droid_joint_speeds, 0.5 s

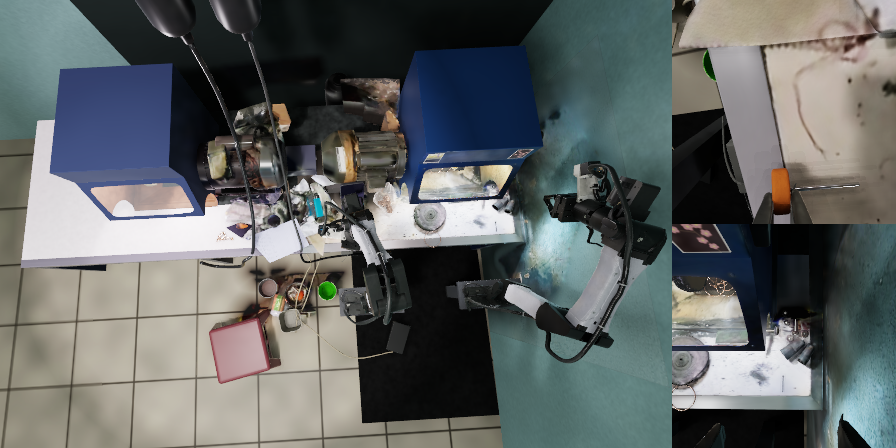R joints -20 75 102 -86 -10 -16, 261 -267 351, 55 0 -83, 0 -100 0, 59. L joints 11 92 49 -51 -10 -68, 220 287 33, -10 17 -98, 98 -17 -13, 8. Camera 74 336 1190, 18 -1 -98, -6 -100 0

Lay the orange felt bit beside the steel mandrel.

[0.00, 0.00, 0.00, 0.00, 0.00, 0.00, 0.34, 0.00, -0.13, 0.17, -0.28, 0.00, 0.01, 1.00]
